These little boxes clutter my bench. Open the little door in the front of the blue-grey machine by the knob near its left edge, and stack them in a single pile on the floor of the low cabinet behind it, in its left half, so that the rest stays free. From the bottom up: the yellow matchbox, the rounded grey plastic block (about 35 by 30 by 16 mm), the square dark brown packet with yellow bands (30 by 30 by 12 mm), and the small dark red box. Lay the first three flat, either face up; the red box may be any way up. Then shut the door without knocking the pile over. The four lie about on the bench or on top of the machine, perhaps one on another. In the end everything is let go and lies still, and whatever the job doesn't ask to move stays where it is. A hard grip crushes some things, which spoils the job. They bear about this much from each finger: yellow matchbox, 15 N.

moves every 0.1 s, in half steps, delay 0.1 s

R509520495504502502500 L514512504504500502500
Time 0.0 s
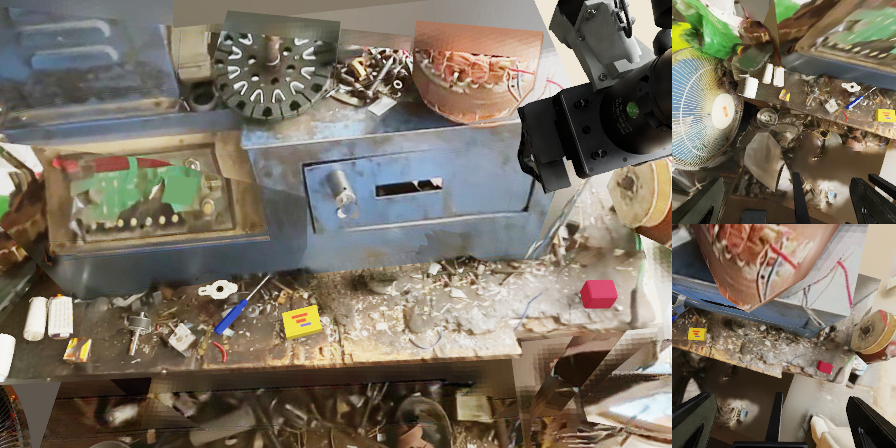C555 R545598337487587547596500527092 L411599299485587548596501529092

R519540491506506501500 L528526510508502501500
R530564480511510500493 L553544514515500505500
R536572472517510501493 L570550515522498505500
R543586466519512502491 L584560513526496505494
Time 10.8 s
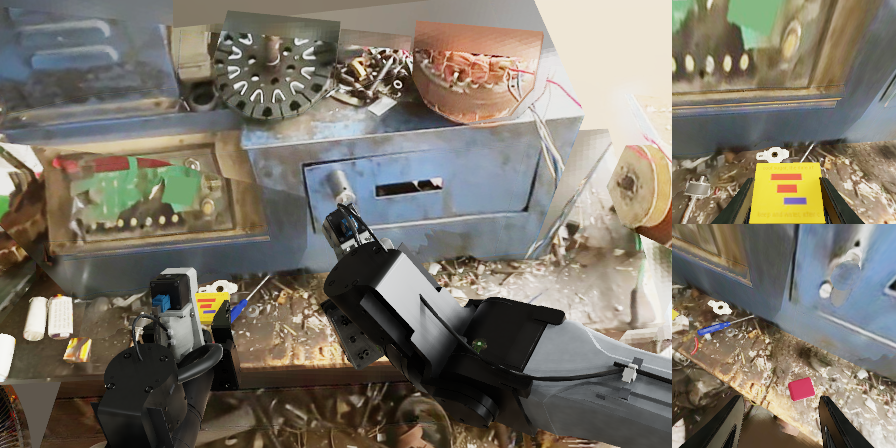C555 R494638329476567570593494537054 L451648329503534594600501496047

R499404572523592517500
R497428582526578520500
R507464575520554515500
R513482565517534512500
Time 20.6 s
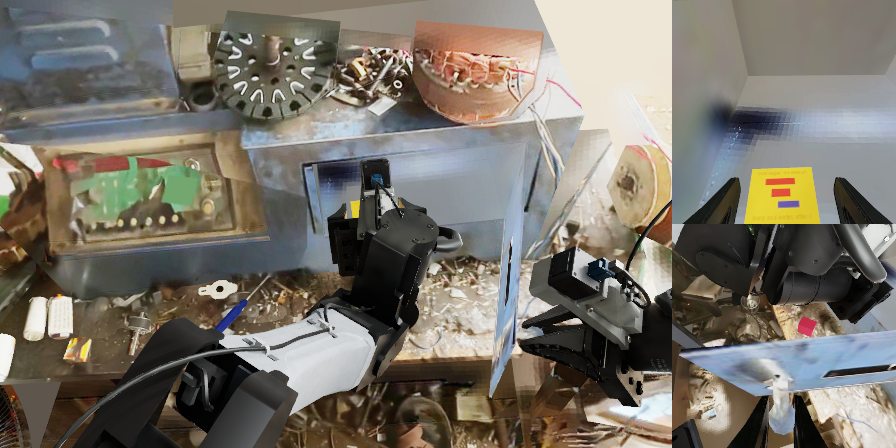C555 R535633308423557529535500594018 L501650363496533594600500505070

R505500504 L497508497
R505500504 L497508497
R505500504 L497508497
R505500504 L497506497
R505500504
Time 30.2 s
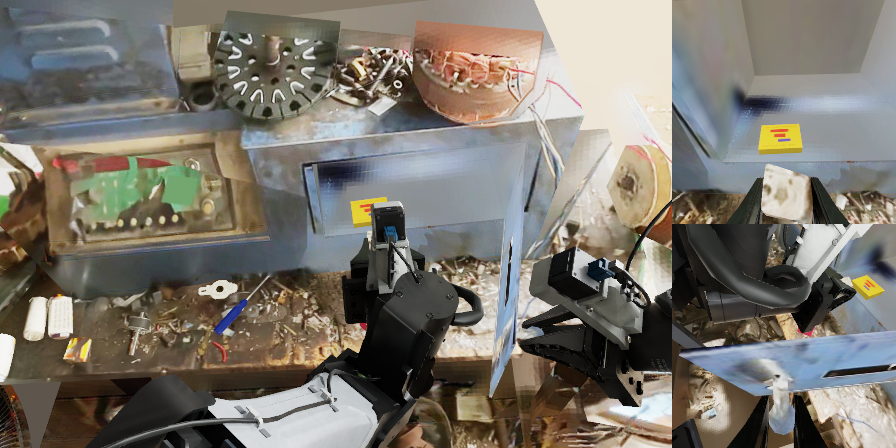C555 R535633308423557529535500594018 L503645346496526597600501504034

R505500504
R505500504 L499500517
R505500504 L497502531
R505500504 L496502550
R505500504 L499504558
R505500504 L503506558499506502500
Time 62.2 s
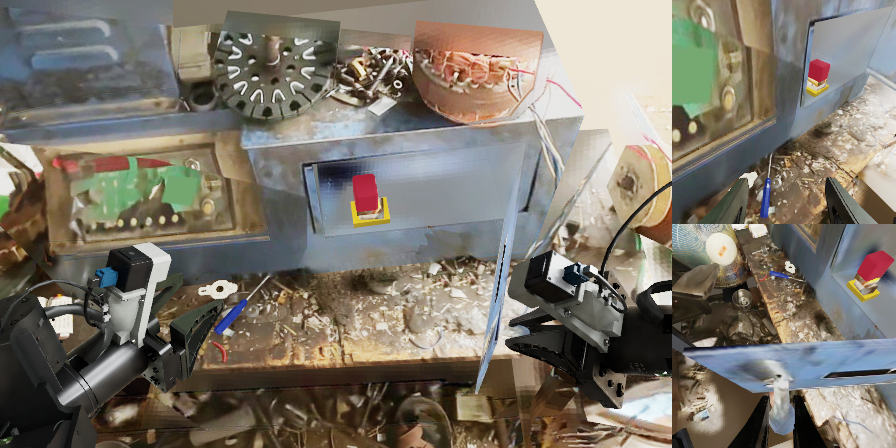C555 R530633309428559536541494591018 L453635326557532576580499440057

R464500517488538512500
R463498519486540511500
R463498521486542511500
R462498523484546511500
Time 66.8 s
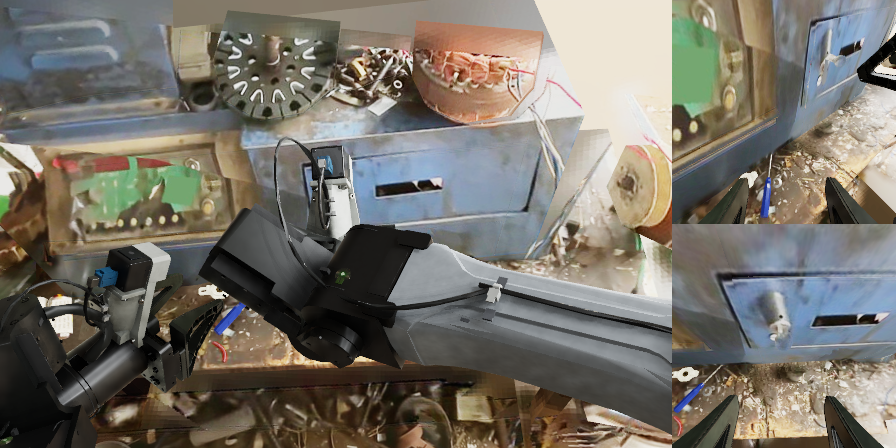C555 R493626333507562578600493496061 L453635326556532576580499441057

R519456467510512511500
R517466486510512511500
R517472496509508508500
R517476501508508506500
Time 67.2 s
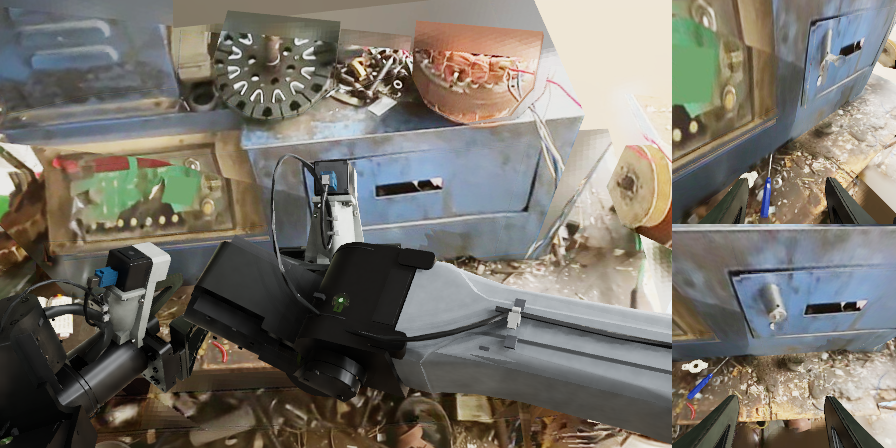C555 R494623329507561579600496494061 L453635326556532576580499441057

R517476501507506503500
R517478501507504503500
R515480500507504503500
R513484499506504502500
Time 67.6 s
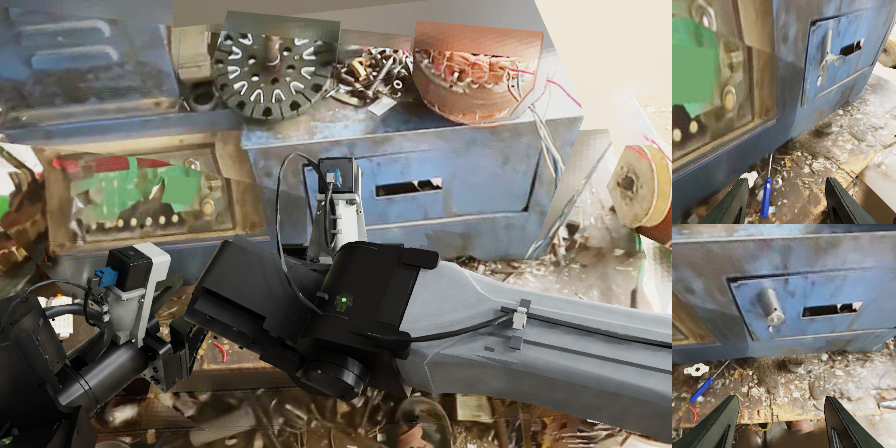C555 R494621329507559580600498492061 L453635326556532576580499441057

R511494500
R504500500
hold
hold
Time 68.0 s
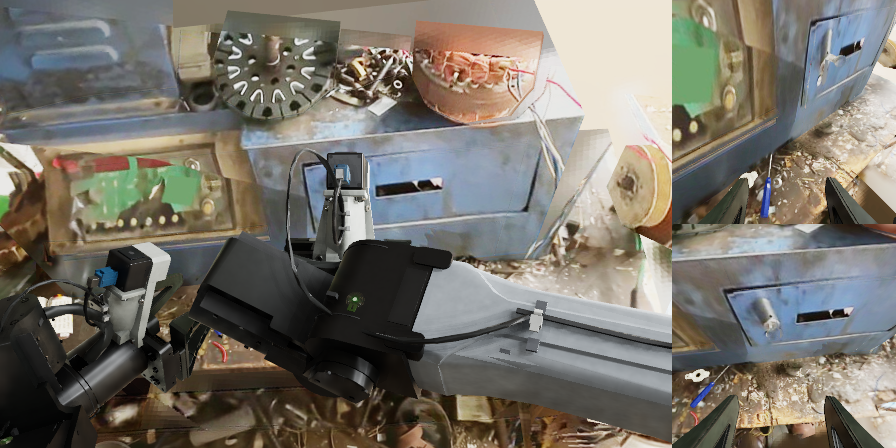C555 R495620329508558581600499491061 L453635326556532576580499441057

hold
hold
hold
hold
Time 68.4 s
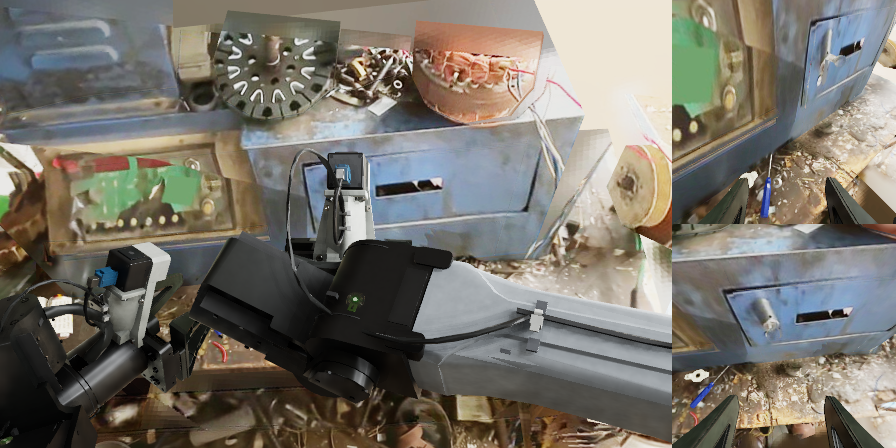C555 R496620329508558581600499491061 L453635326556532576580499441057

hold
hold
hold
hold
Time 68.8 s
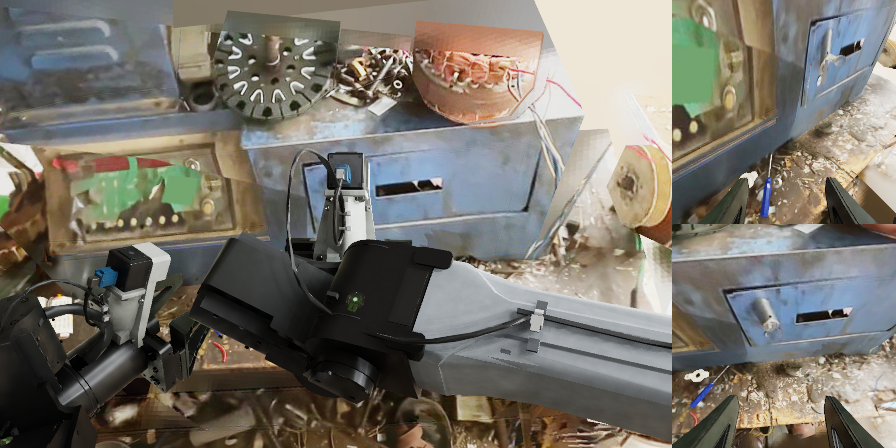C555 R496620329508558581600499491061 L453635326556532576580499441057

hold
hold
hold
hold
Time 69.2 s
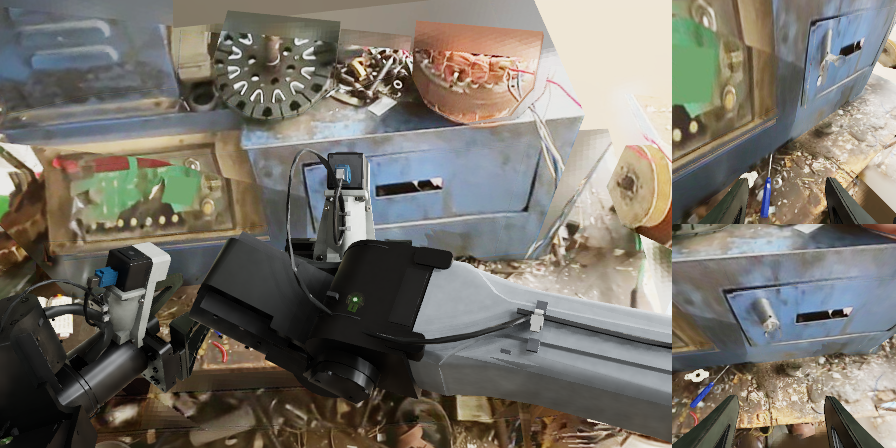C555 R496620329508558581600499491061 L453635326556532576580499441057

done
